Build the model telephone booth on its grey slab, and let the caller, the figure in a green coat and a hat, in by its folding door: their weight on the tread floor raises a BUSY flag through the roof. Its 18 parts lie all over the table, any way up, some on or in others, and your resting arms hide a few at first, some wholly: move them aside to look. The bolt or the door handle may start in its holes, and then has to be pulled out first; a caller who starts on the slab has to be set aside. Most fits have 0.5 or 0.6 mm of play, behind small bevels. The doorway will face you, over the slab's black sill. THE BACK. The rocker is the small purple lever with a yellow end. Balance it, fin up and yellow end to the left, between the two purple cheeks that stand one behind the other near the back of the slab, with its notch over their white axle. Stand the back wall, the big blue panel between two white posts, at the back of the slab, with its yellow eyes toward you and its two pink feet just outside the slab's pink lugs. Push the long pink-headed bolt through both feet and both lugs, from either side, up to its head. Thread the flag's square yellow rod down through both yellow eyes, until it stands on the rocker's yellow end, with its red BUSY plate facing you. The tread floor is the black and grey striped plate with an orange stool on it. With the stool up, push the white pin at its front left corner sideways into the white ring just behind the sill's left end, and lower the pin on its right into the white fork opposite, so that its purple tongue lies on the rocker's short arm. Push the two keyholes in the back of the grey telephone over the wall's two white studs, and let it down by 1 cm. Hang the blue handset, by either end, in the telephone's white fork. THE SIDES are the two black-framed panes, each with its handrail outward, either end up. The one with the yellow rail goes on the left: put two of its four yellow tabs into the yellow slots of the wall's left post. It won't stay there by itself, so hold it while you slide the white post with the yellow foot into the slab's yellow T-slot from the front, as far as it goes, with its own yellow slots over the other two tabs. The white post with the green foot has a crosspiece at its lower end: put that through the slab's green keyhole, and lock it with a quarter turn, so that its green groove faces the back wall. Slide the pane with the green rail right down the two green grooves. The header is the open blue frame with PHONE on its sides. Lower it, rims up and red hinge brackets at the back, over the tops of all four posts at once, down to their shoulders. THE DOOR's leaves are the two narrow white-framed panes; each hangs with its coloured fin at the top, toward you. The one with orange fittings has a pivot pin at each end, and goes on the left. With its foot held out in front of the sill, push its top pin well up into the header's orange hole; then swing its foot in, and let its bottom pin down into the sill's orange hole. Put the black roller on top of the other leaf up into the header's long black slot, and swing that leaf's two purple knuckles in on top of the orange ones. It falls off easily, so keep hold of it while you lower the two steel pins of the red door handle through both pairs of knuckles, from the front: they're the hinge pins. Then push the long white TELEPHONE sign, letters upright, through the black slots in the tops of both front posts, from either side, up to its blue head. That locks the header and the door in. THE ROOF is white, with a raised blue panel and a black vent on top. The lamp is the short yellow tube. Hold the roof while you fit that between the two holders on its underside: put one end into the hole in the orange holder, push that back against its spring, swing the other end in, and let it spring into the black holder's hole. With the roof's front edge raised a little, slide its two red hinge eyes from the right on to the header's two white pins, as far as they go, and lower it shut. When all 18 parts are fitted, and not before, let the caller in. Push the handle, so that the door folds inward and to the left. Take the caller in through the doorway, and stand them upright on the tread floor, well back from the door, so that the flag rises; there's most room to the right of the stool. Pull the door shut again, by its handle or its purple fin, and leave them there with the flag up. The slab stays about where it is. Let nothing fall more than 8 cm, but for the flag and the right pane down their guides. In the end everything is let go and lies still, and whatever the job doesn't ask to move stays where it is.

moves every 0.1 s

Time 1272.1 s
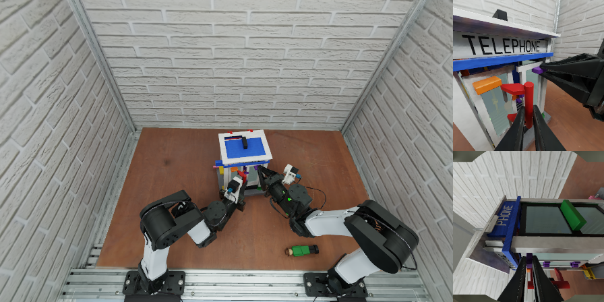C551 R534674372448499585502600502008 L521685364553496585585500447011

L499507500497500502491
L499507500497500502491
L499507500497500502491
L499507499498500503491
L500508499498500503491
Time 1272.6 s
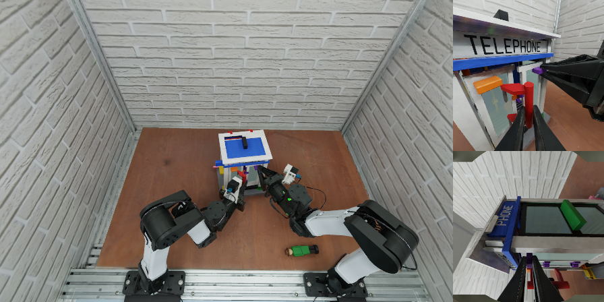C551 R534674372448499585502600502008 L521685364553495585585499447011

L500507500498500503491
L500507500498500503491
L500507500498500503491
L500507500498500503491
L500507500498500503491
L500507500498500503491
L500506500498501502491
L500505500
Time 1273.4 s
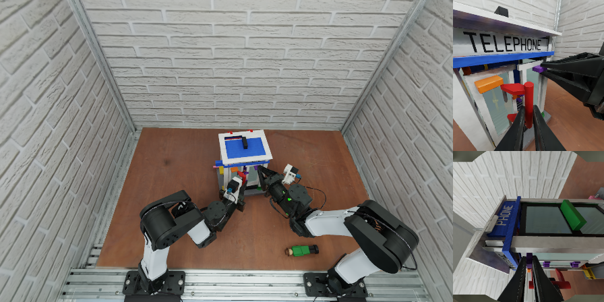C551 R534674372448499585502600502008 L521686364553497585585500447011

L501504499
L501503498
L501502499
hold
hold
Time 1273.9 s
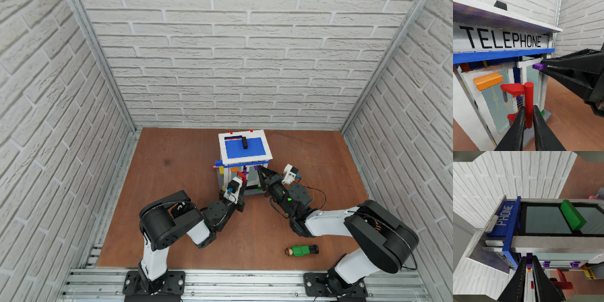C551 R534674372448499585502600502008 L521687364553498585585500447011

hold
hold
hold
hold
hold
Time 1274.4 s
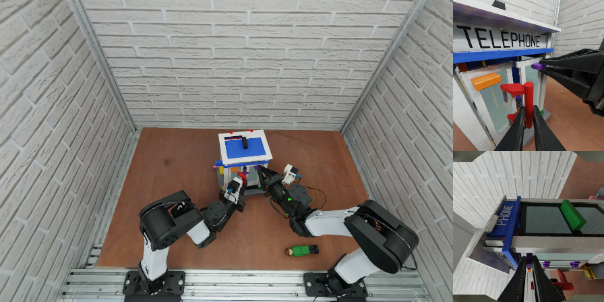C551 R534674372448499585502600502008 L521687364554498584584500446011

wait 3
L501499499500501500491
L502498498500503500491
L503497497500505500491
L504496496501507500491
L503496497501507499491
L502497497500507500491
